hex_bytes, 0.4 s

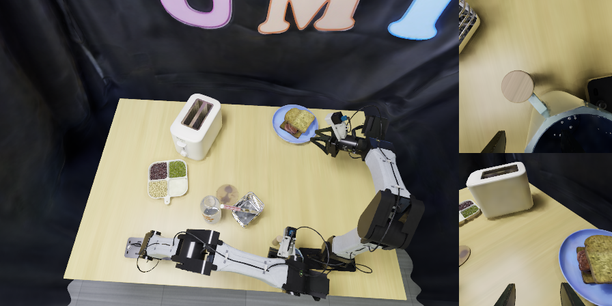R 320 783 474, -77 41 50, 59 12 80, 41. L 181 911 89, 9 90 43, 97 1 -24, 50. Camera 1002, 1 89 46, 100 -1 0

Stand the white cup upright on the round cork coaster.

7FF7FF80380B7F37E28A48007FB7FC800800800745
